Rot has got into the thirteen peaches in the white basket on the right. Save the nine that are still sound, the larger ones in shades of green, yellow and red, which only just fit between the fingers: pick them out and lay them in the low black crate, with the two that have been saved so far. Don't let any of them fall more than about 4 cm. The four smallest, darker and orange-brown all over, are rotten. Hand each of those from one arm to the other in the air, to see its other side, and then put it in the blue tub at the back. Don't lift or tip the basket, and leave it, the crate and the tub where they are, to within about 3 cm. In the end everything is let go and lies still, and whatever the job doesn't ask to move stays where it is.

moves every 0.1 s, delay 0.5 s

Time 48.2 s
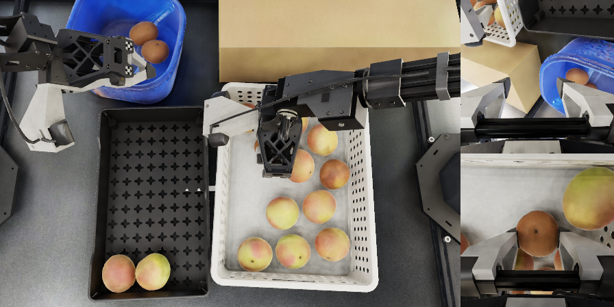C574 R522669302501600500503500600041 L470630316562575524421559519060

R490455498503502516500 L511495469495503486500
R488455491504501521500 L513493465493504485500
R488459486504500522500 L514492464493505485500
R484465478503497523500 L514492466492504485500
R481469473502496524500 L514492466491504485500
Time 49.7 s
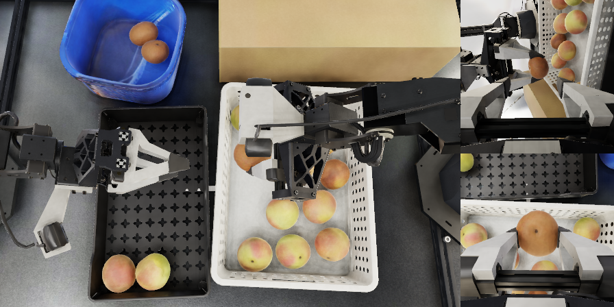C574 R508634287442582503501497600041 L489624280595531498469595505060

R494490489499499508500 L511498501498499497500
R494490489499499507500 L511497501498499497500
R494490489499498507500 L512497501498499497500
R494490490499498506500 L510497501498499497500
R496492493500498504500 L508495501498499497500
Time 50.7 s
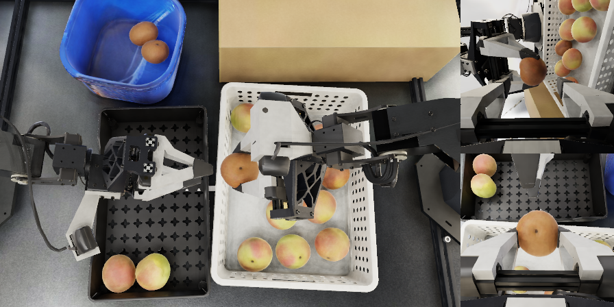C574 R504630281430571500499499600041 L496626279596528498472596502060

R499495497 L502497501
R499496499
R499498499
hold
hold
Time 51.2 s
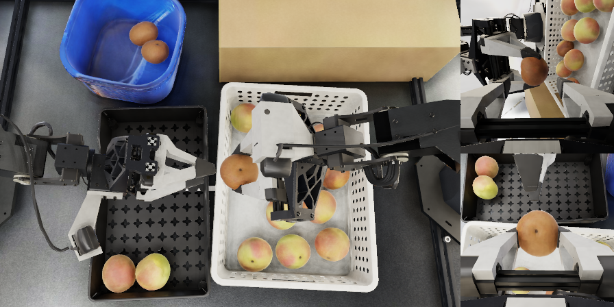C574 R504629280429570499498500600041 L496626279596527498473596500060

hold
hold
hold
L509504501
L518506502
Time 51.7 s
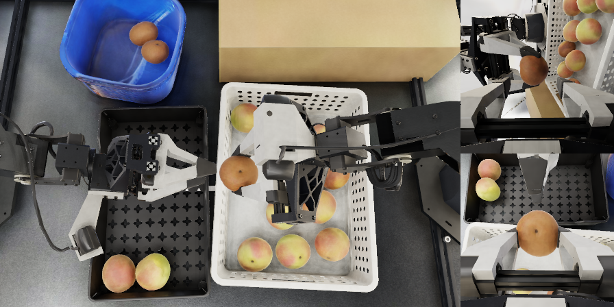C574 R503629279428570499498499600041 L497625279596526498474596500060

L522507502
L522506503
L519505502
L516503502
L511502502
L508500502
L504501502500499499494
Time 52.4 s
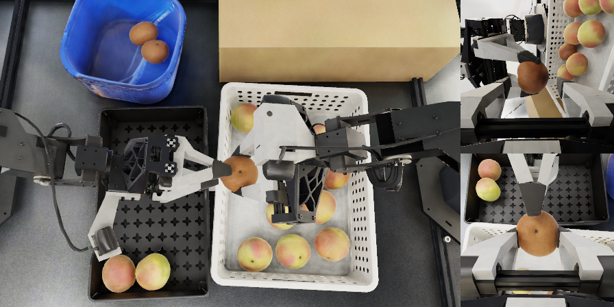C574 R503628279428569499498499600041 L503627278596526498474596500060

L502499503500499499494
L500499503500499500488
L500498501501500500488
L500499501501500500488
L499500502501500500488
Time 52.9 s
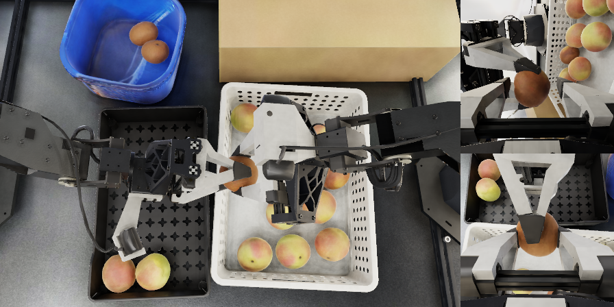C574 R503628279428569499498500600041 L508629278596526498474596500058

L499501501500500500488
L499500501500500500488
L499501502500500501488
L499501502500500501494
L499501501500499500494
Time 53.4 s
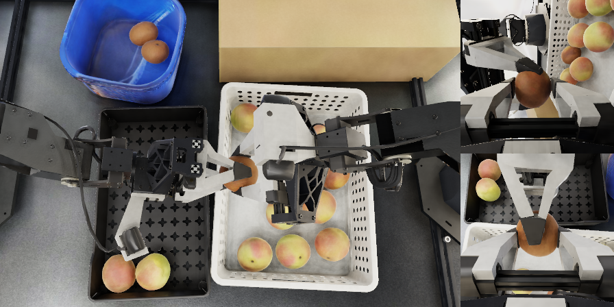C574 R503628279428569499498500600041 L509628279597526498474597500043

R500500500500500500520 L499500501500499500494
R500500500500499500520 L499500501500500500504
R500499500500500500514
hold
hold
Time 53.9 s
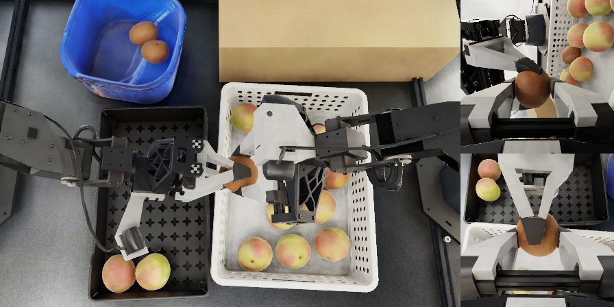C574 R503628280428569499498499600041 L509628279597526498474597500041

L500499498
L500499498
R511500501 L486498501500499500500
R521500503 L472498504501499501500
R526502504501500499500 L466497511505499508500
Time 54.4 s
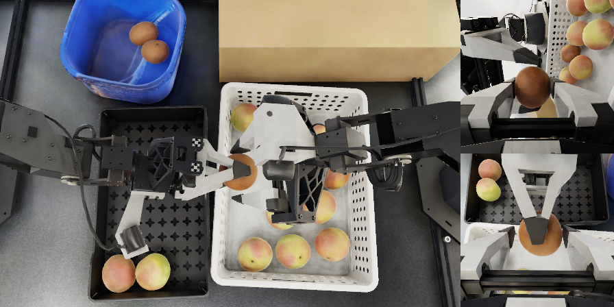C574 R503628279428569499498499600060 L509629279596526498474597500041

R527506505502499497500 L466499518509499514500
R523509507505497493500 L469502528511497519500
R520510508508494490500 L472505532511496520500
R518511508509492488500 L475506533509496521500
R517510508509492488500 L478504534507497521500
R514508509508492489500 L480499536506497521500
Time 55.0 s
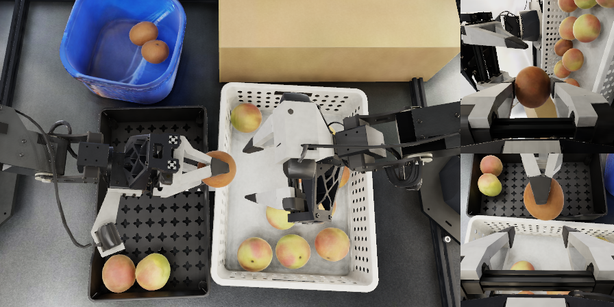C574 R510628280428569499497499600060 L498628282594534501466594504041

R513507510508491489500 L480499537507497521500
R512507511507491489500 L480499537506498521500
R512509510506492488500 L480499537505499521500
R507507507504495492500 L488497526502499514500
R507508506503495491500 L488498525500499514500
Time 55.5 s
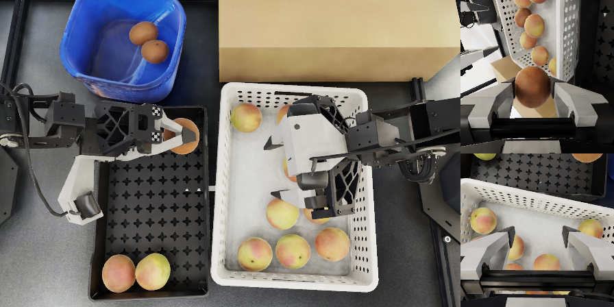C574 R518632282441580500484487598060 L486632296578562511437577514041

R509509508504493490500 L485501529500500517500
R507508507503495492500 L488501525499500514500
R508508507503494491500 L486502528498500515500
R509509507504492490500 L484502529496501517500
R508508506503494491500 L487502525497500514500
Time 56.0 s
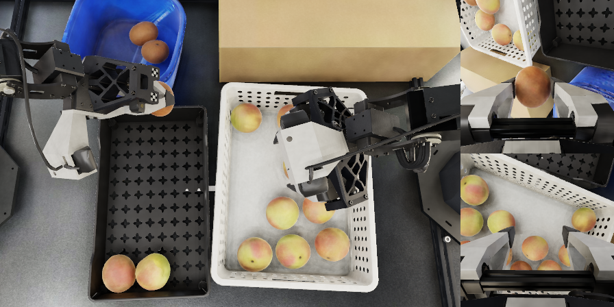C574 R522634285452588501470482594060 L477632310558580517419556517041

R508509507502494491500 L485502527495500514500
R509510507503492490500 L484501529494501516500
R508509507502494491500 L487501526495500513500
R507508506502494491500 L484503528493500513500
R508511507502492490500 L482506529491502515500
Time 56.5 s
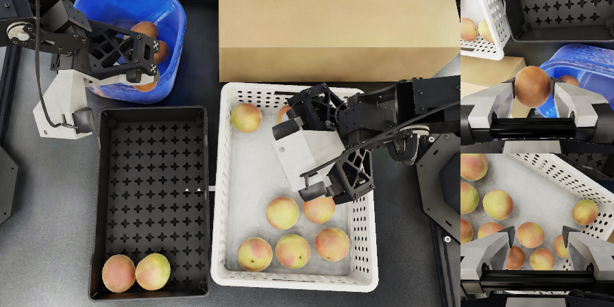C574 R526637287464593502457482589060 L469634322537592515408535514041

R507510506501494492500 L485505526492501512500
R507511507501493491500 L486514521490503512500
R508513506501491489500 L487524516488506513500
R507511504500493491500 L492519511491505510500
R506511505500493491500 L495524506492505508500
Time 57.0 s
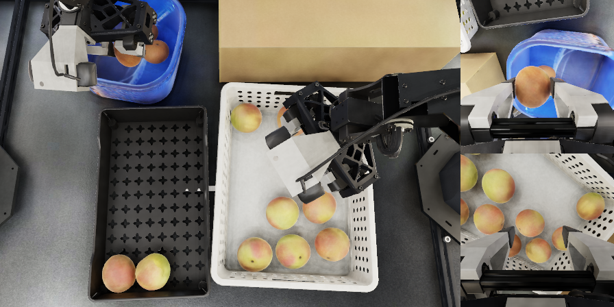C574 R529641289476597502445485582060 L461635333517598506402516513041

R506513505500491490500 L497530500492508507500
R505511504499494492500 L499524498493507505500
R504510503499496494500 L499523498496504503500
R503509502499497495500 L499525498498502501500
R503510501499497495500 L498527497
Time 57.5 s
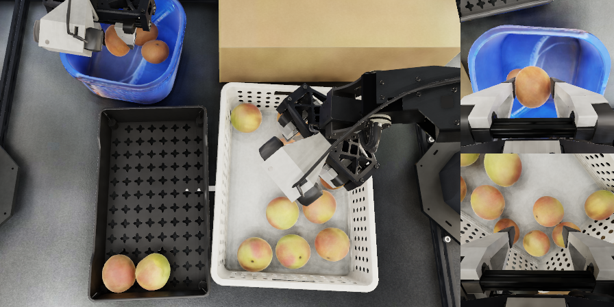C574 R532645291487599501434491574060 L456644339501600492401502516041

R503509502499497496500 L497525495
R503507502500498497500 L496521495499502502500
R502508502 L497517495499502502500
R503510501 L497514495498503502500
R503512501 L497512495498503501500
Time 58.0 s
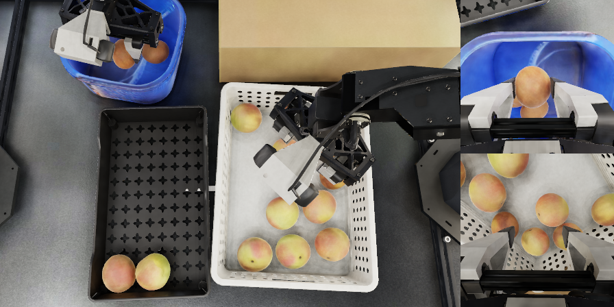C574 R533648291496600500427497569060 L456655339497599488402499521041

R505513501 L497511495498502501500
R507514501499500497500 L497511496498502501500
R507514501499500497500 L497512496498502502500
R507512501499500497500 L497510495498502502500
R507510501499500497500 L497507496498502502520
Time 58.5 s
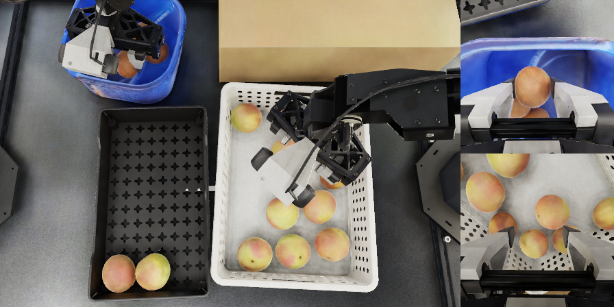C574 R532650292496600500426497567060 L455661338496599488402499521041

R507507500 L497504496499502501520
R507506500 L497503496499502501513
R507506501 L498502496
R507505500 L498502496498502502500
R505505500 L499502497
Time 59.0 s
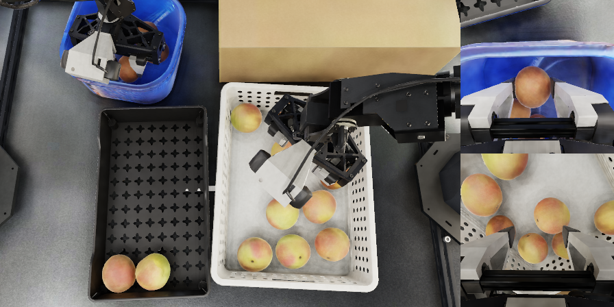C574 R532653292496600500426497567060 L455665338496599488402499521048

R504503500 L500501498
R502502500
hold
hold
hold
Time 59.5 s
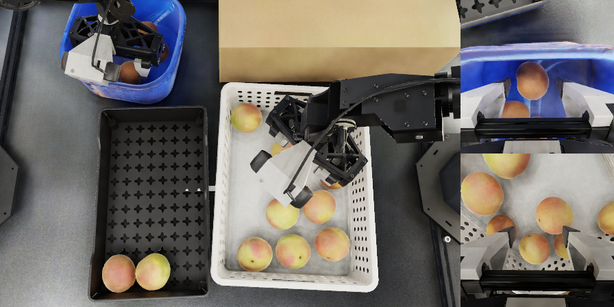C574 R533655292498600499426499567060 L454665337495599487402498522060

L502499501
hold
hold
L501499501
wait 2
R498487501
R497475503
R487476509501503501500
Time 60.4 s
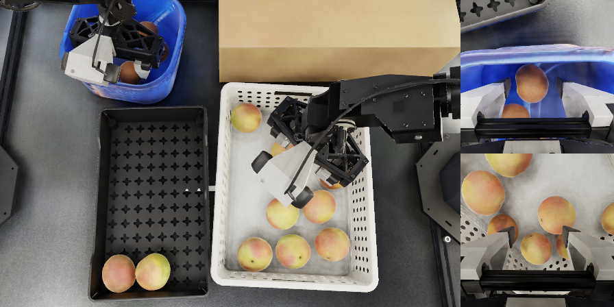C574 R534655292499600499426500567060 L454666337495599487403498523060

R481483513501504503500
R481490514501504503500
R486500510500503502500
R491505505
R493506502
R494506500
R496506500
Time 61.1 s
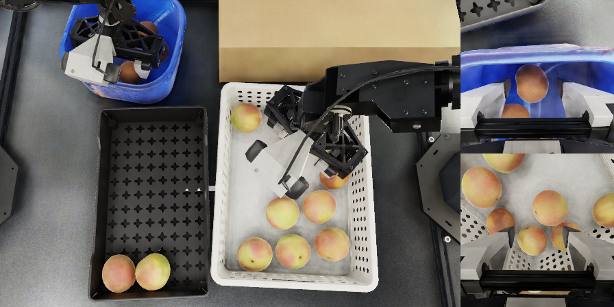C574 R531650295500600499428501569060 L454666337495599487403498523060

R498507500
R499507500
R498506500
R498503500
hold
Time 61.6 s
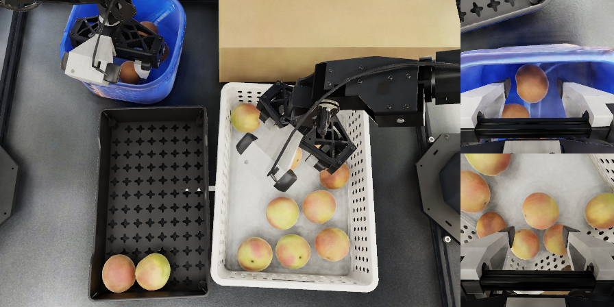C574 R529653297499600499429500570060 L454666337495599487403498523060

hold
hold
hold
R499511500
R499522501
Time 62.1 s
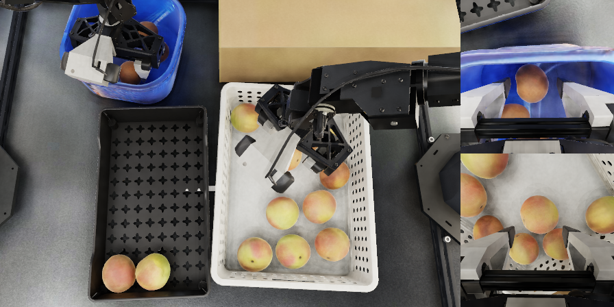C574 R529655297499600499429500570060 L454666337495599487403498523060

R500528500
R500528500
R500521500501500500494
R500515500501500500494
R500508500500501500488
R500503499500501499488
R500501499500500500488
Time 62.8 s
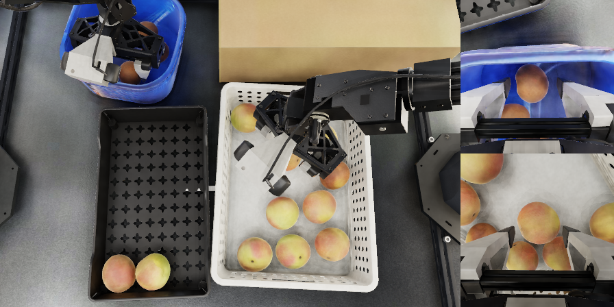C574 R529664297499600499429500570060 L454666337495599487403498523060

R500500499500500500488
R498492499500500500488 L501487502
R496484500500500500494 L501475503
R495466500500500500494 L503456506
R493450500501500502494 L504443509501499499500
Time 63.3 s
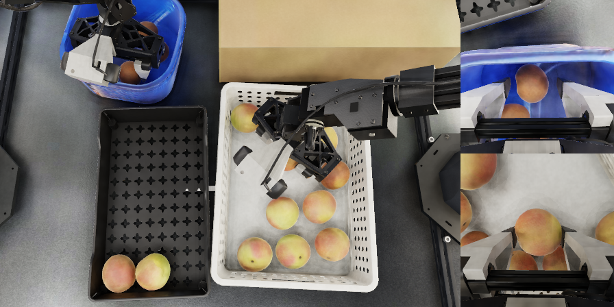C574 R529667297499600500429499570051 L454666337495599487403498523060

R492437500501500504504 L503436511
R493433500501500504500 L503435511501497499500
R494452500501500503500 L501456509501497499500
R495474500 L499477506
R495487500 L498491505
